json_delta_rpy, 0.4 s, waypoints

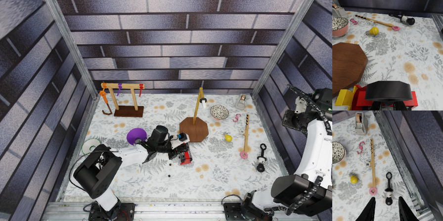R 290 -466 299, 49 -21 -84, -40 -91 0, 35. L 263 -38 112, 16 -88 -45, -99 -17 -1, 16. Camera -120 59 893, 63 0 -78, 0 -100 0

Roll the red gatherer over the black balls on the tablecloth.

{"right": {"position": {"x": 0.1, "y": 0.0, "z": 0.1}, "grip": 0.38}, "left": {"position": {"x": -0.9, "y": 0.9, "z": -22.2}, "rotation": {"roll": 1.0, "pitch": 1.0, "yaw": 0.0}, "grip": 0.00}}
